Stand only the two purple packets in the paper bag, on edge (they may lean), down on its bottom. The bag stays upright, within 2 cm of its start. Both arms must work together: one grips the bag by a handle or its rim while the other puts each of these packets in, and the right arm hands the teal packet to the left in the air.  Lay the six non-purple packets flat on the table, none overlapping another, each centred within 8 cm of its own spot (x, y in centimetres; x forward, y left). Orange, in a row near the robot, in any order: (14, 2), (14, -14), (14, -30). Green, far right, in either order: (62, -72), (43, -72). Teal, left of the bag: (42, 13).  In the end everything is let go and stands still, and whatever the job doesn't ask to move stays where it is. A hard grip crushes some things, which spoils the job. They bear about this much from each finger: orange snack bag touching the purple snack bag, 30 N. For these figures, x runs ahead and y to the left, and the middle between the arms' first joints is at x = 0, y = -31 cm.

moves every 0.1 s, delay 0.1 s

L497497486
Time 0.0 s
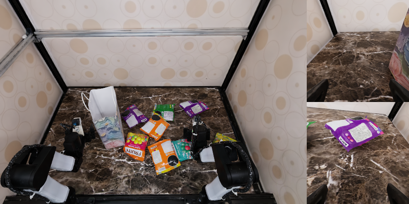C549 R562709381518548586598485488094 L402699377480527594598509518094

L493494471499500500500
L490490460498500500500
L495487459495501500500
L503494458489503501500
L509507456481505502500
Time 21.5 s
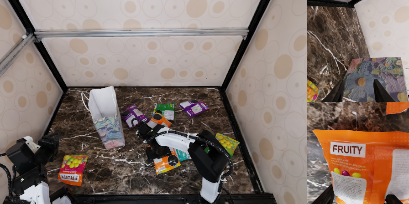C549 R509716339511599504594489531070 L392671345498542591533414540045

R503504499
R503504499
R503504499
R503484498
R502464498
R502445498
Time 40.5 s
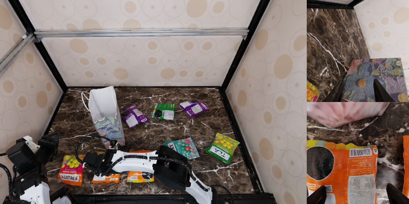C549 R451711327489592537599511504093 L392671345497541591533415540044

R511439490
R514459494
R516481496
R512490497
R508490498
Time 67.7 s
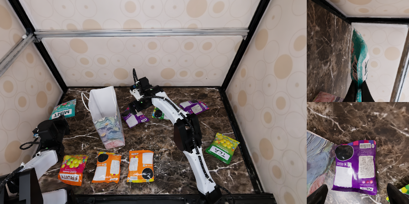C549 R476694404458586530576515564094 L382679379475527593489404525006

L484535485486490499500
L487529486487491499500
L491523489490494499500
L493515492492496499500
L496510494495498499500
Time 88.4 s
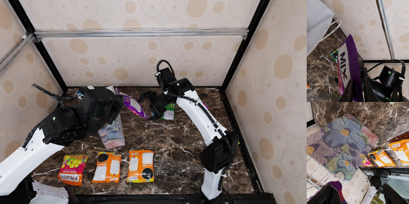C549 R488654369433574509552555435082 L469617357524544587544416530015

R505510496497501496500 L508506500501503504500
R507511495496502495500 L509507499501504505500
R507511495496502495500 L510507499501504505500
R507511495496502495500 L510507499501504505500
R507511495496501495500 L507495508503504505500
R506510495496501496500 L505483516506503506500
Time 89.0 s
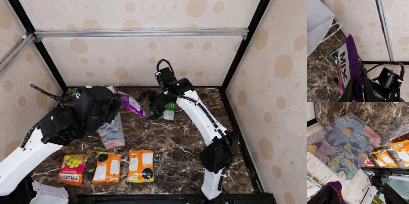C549 R488654369432573509551557435081 L469616357523543587543415531015

R506509495496501496500 L503471524508503505500
R503508495501500496506 L495463530510501506500
R501506494506498496500 L487456533512500506500
R498506492509496497500 L482450533515499505500
R488484502520494504506 L481476523506503516500
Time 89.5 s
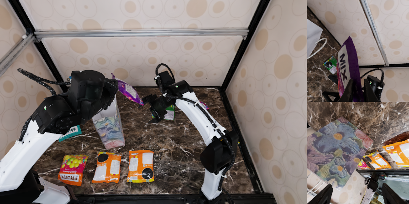C549 R490662366439579505556548432078 L463599365520531593543412520015

R484464512529494509500 L489513520495508528500
R482454517533493512506 L495532521489510533500
R480452519535493513506 L494545515483513536500
R478455520536492513500 L491550508480515537500
R479457520533493512506 L497553504478516534500
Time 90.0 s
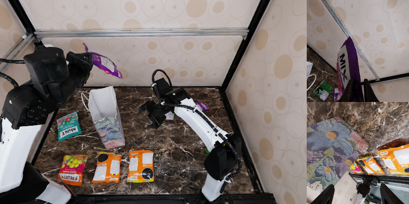C549 R489665363442581512563553443072 L446581370510515598551414508015

R477455521535492512500 L496560502475517534500
R476451521538492512506 L496567502471518535500
R476450519541491512500 L492574503468519537500
R475447519543491512506 L491578502466519536500
R478445521536493513500 L504575503468519529500
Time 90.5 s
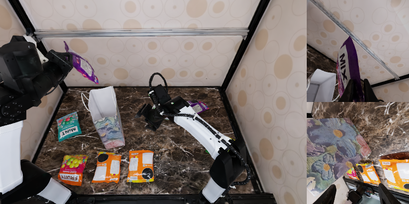C549 R486666362442578524569563464066 L430581368504523597573432513015

R477443522536494513506 L517569503471518520500
R476443522538493512500 L525562505474517514500
R475444518540492511506 L525556507476515510500
R475441517542492511500 L524554508478513509500
R475437518543492511506 L523552508478512508500
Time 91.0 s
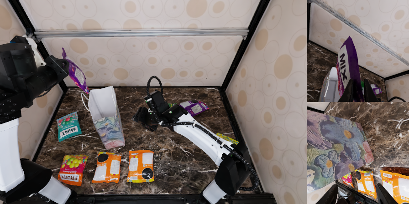C549 R482666363441572536573567487061 L427586367505533594583445514015

R476436518544493511500 L520549506480510507500
R476434518544493510506 L515537501484508504500
R476433517544494510500 L509524494489506502500
R476431517544494510506 L504512491494504501500
R480431516536496512500 L501506493497502500500
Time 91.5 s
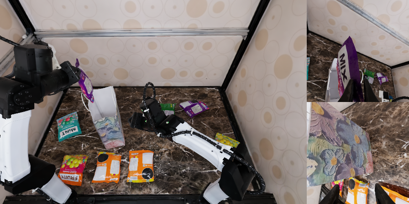C549 R477666363441563550578560517055 L432598370510548587587453516015

R481430516536496513506 L499502496
R484430515530498515500 L498498496
R483433512532497513506 L497494496
R481431510535496511500 L497494497
R480431509538496510506 L498496498
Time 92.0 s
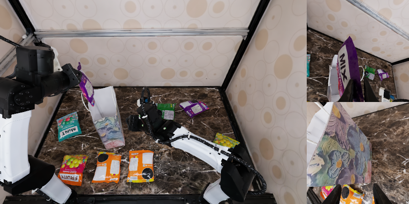C549 R474665364441554560580550534050 L433600369512551585587454515015

R480430508540497509500 L499497500
R483429510534498512506 L499498501
R487429511527499515500 L499499502
R487429511528500515506 L499499502
R485433508531499512500
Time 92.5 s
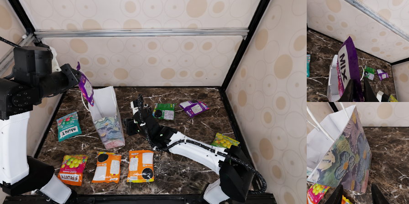C549 R471663365441544568581534548044 L432599368512550586587453515015

R485436506528499513506
R485437506529499512500
R485437508530500511506
R485440507528500511500
R485441506529500510500
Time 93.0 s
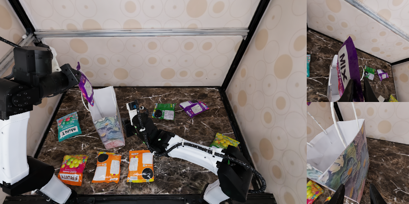C549 R468660364442533574581517556039 L432599368512550586587453515015

R486440505530501510500
R487440505528501511500
R490441505523501514500
R493441505518500516500
R495442505514500518500
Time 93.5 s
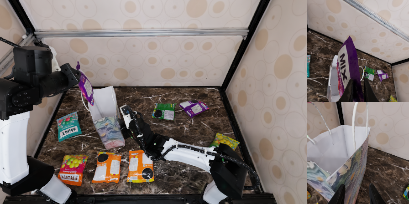C549 R465659365443524579581500558038 L432599369512550586587453515015

R494444503513499518500
R494445503512499518500
R495448503511499518500
R495452502509499516500
R496457502508499514500
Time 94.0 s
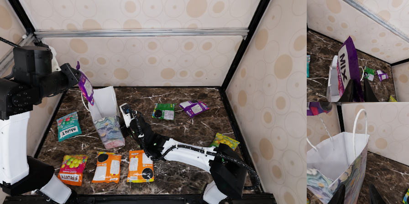C549 R465655365443518580581500558038 L432599369512550586587453515015

R497464501507499512500
R499475500505499509500
R500484499503500506500
R501489499502500504500
R501493499
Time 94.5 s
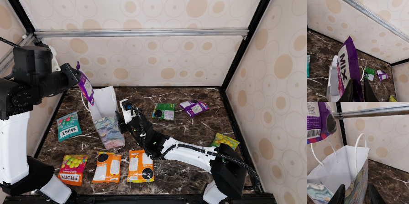C549 R463647366441508581581504558038 L432599369512550586587453515015

R501495499
R501499500
hold
R500502500
R500503500
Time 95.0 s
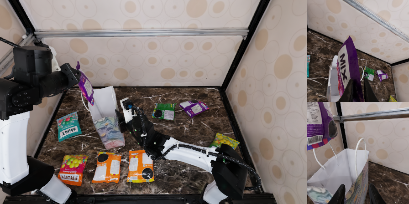C549 R464645366441505581581505558038 L432599369512550586587453515015

R500502500
R500502500
R500502500
R500502500
R500502500
R500502500
R492498508500498498500
R486494515500497497500
R481493519500496497500
R482504519498497494500
R484518516497497492500
R485523513497498492500
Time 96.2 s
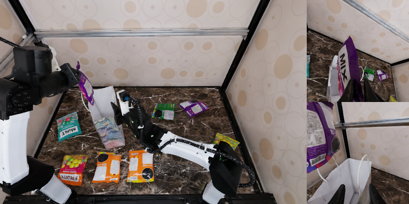C549 R459637370439502579579507561038 L432599369512550586587453515015

R487522512497498493500
R489519512498499494500
R490516512499499495500
R490515512499500496500
R492515510499499496500
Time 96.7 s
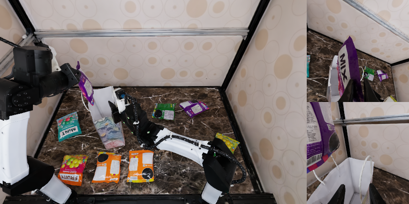C549 R456639373438505579579506561038 L432599369512550586587453515015

R493517508499499496506
R495518507499500496500
R495517507499500496506
R495516506499500496506
R495514506499500497500
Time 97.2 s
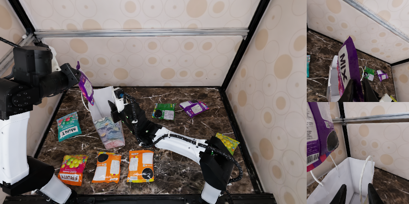C549 R455640374438505578579505562033 L432599369512550586587453515015

R496513505499500497506
R496513505499500497500
R496513505499500497506
R497512505500500497500
R498507503500500498506
